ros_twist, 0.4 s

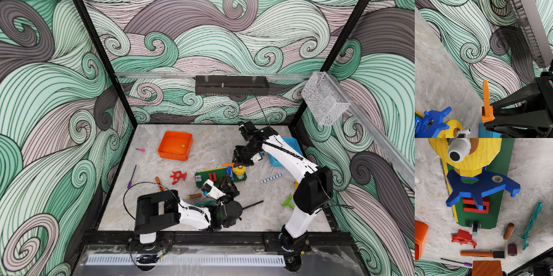R 302 -80 177, 0 42 -91, -97 -24 -11, 18. L 223 -30 189, 100 -1 -1, 0 -48 87, 27. Camera -135 54 887, 65 0 -76, 1 -100 1

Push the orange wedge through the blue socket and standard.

right_twist: {linear: {x: 0.000, y: 0.000, z: -0.001}, angular: {x: 0.00, y: 0.00, z: 0.00}}
right_gripper: {position: 0.000}
left_twist: {linear: {x: 0.000, y: -0.015, z: 0.000}, angular: {x: -0.11, y: 0.00, z: 0.01}}
left_gripper: {position: 0.026}
